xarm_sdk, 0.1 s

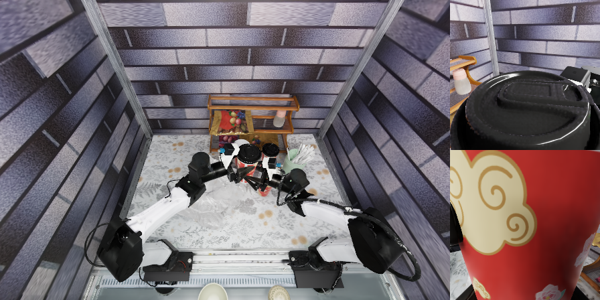R 279 -26 277, 38 92 10, 93 -38 -2, 69. L 281 -13 346, 37 -93 2, -93 -37 0, 79. Camera -125 69 899, 64 0 -77, 0 -100 0
right.set_servo_cartesian([279.5, -26.4, 277.3, -11.4, -84.1, -100.8])
right.set_gripper_position(618)
left.set_servo_cartesian([281.3, -12.9, 346.2, -9.3, -89.1, 121.1])
left.set_gripper_position(709)

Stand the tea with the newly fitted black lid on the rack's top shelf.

right.set_servo_cartesian([279.4, -26.5, 277.3, -11.3, -84.1, -100.9])
right.set_gripper_position(605)
left.set_servo_cartesian([281.2, -12.9, 346.4, -10.4, -89.1, 122.3])
left.set_gripper_position(702)
